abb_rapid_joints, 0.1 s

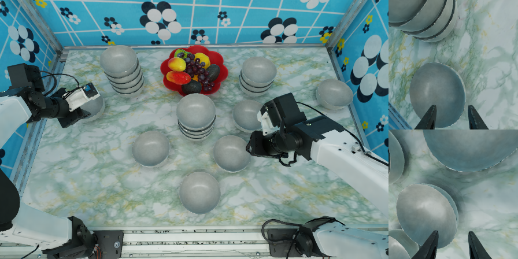R joints 20 77 48 -43 -10 24, 253 -181 77, 23 26 -94, -1 -96 -27, 37. L joints 16 96 65 -33 22 75, 392 353 94, 49 -24 -84, -81 -48 -33, 38. Camera 4 -2 711, 45 0 -89, -1 -100 -1
T_ROB_R: MoveAbsJ [20.4,77.3,48.4,-42.9,-9.8,24.3], vmax, fine, tool0;
T_ROB_R: g_MoveTo 37.1;
T_ROB_L: MoveAbsJ [16.3,96.4,65.4,-33.4,22.1,75.0], vmax, fine, tool0;
T_ROB_L: g_MoveTo 38.1;

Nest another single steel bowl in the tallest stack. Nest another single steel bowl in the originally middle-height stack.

T_ROB_R: MoveAbsJ [21.1,78.3,46.1,-39.4,-9.6,25.1], vmax, fine, tool0;
T_ROB_R: g_MoveTo 37.9;
T_ROB_L: MoveAbsJ [16.2,100.1,64.3,-32.2,23.3,76.1], vmax, fine, tool0;
T_ROB_L: g_MoveTo 38.3;
